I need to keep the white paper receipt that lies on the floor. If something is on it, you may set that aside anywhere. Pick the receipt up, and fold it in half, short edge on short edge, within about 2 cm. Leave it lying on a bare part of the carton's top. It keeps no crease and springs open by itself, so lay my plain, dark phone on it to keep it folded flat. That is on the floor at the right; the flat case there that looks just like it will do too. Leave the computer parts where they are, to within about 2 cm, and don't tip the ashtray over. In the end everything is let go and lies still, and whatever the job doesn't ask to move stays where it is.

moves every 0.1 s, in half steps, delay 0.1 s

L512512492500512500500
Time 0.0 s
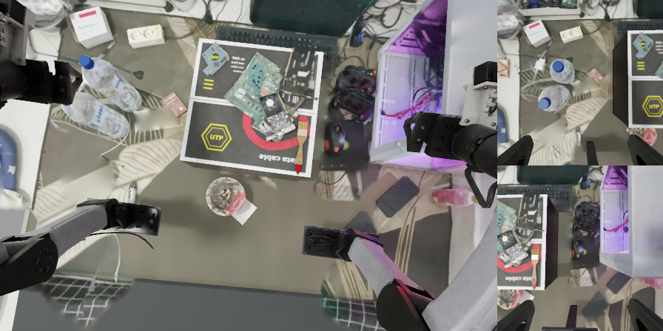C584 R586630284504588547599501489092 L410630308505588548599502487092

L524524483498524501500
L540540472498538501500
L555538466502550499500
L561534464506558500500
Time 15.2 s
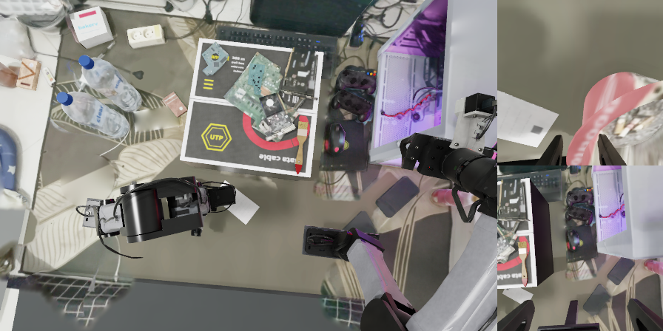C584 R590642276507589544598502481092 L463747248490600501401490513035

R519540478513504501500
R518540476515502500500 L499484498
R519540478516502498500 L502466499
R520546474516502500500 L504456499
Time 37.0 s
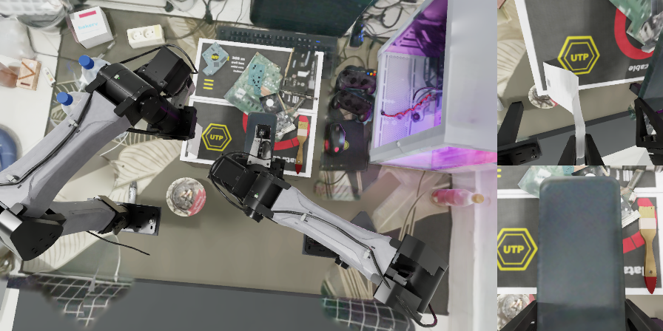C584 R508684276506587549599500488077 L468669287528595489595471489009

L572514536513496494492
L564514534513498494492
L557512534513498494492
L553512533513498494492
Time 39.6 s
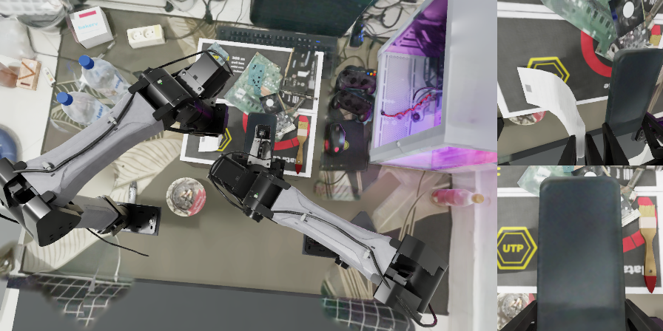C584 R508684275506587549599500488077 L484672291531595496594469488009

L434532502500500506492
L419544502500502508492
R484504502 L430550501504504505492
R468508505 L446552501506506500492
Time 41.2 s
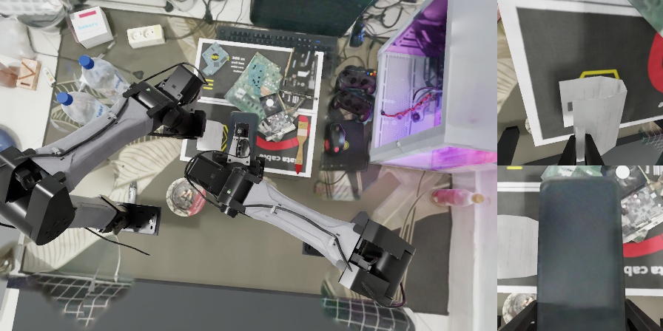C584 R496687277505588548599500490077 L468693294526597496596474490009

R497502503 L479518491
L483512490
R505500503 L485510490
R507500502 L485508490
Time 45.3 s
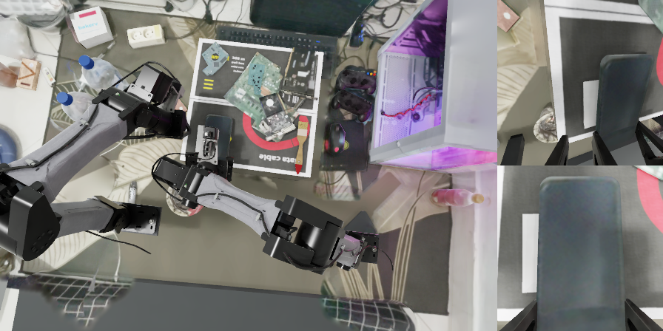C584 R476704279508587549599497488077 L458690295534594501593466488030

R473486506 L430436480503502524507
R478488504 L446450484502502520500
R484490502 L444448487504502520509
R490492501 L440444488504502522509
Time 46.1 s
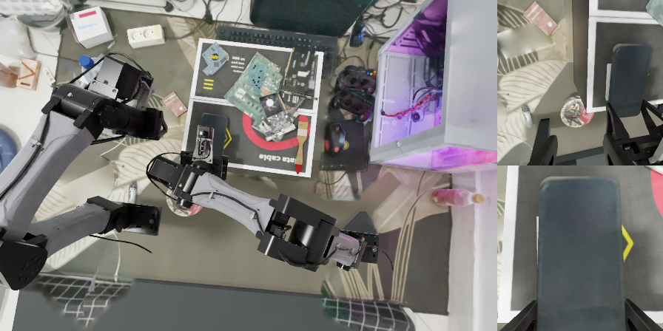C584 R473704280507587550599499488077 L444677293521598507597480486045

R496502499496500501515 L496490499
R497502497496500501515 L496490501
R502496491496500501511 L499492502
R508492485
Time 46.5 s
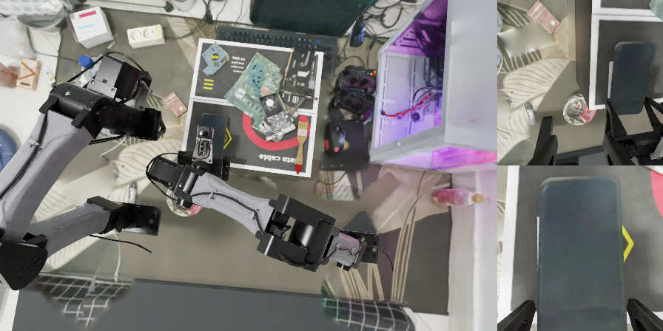C584 R473704280507586550599499488091 L443676293520598507597482486045

R508482477
R510472470 L500506500
R509442466 L502506499
R514418463
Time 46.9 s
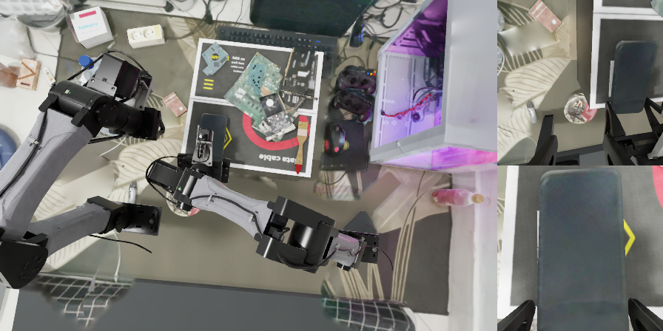C584 R473704278507586550599499488091 L443676293518598506597482486045

R518400468
R518398474
R515406481
R518418484
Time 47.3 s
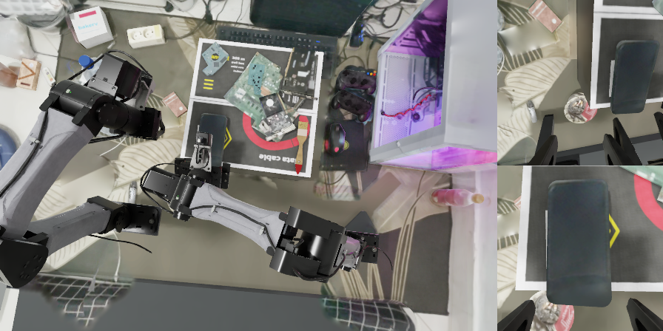C584 R473694274506586550599500488091 L443676293518598506597483486045

R518436484
R515440485
R511442487
R509440487
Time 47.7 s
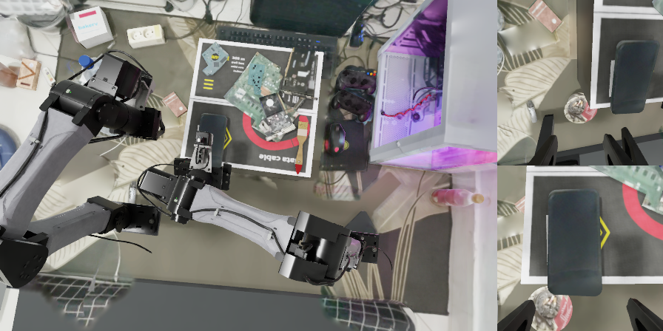C584 R475690273508586550599498488091 L443676293518598506597483486045

R509440489
R509440489
R509440489
R509440489
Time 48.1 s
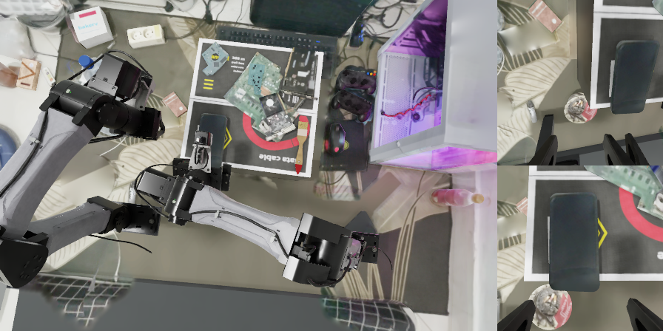C584 R475687273508586550599498488091 L443676293518598506597483486045

R509446489
R510452491
R510458491
R508460492
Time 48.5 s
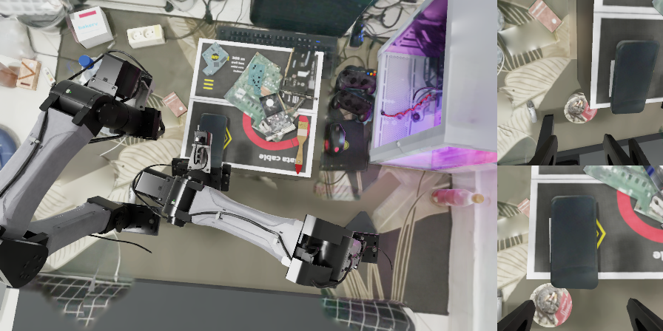C584 R475685273508586550599498488091 L443676293518598506597483486045

R508460492
R508460492
R506464492
R502478493
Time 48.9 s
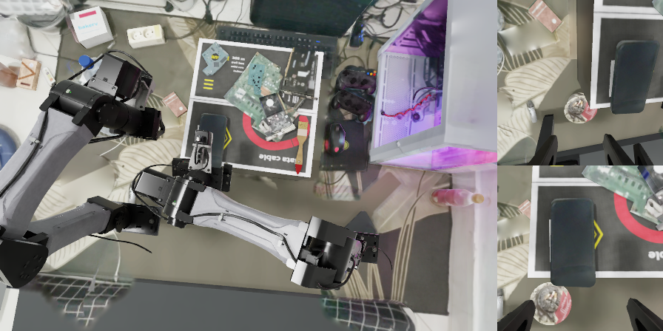C584 R475682273507586550599499488091 L443676293518598506597483486045

R502496493
R500508494
R498510494
R497510497
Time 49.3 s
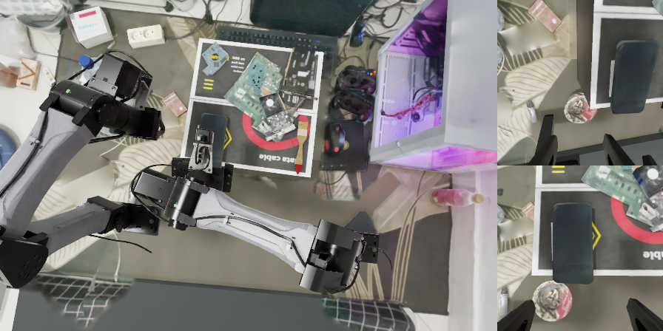C584 R476679272507586550599499488091 L443676293518598506597483486045

R497508497
R498508499
R498506501
R498506501
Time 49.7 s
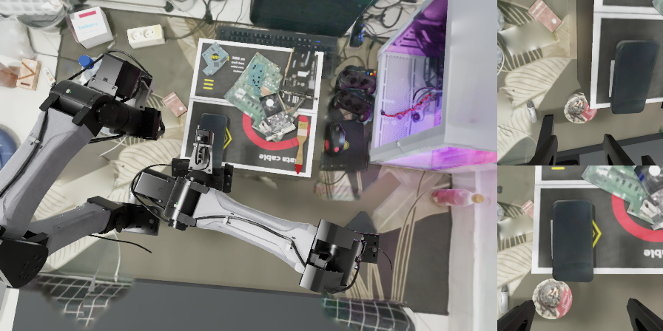C584 R476679272506587549599500488091 L443676293518598506597483486045

R498506501
R498506501
R498506501
R498506501
R498506501
R498506501
R498506501
R498506501
R498506501
R499504502
R499504502
hold
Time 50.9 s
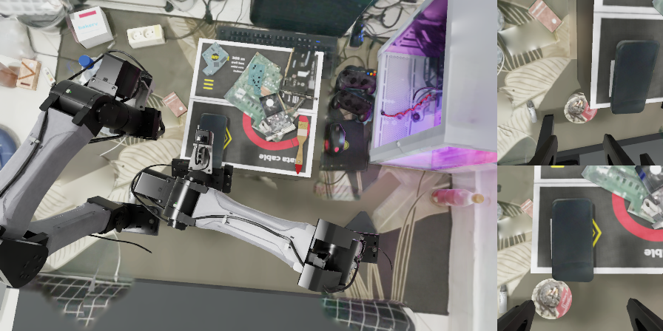C584 R476680272507587548599499488091 L443676293518598506597483486045

done
